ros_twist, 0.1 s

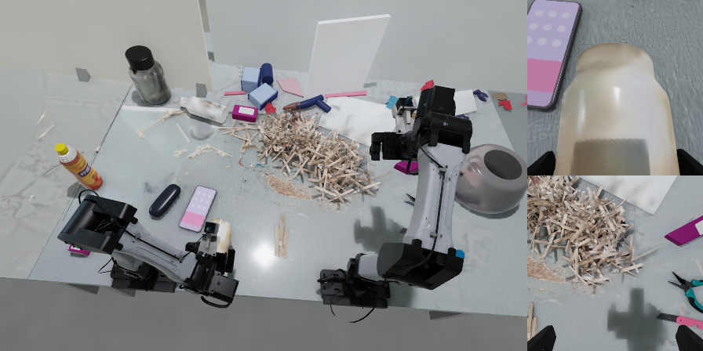R 280 -350 311, 46 2 -89, 3 -100 0, 95. L 73 113 46, 70 -5 -71, -8 -100 -1, 94. Camera -190 -44 940, 51 3 -86, 7 -100 1

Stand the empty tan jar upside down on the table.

right_twist: {linear: {x: 0.000, y: 0.000, z: 0.000}, angular: {x: 0.00, y: 0.00, z: 0.00}}
right_gripper: {position: 0.095}
left_twist: {linear: {x: 0.000, y: 0.000, z: 0.000}, angular: {x: 0.00, y: 0.00, z: 0.00}}
left_gripper: {position: 0.095}
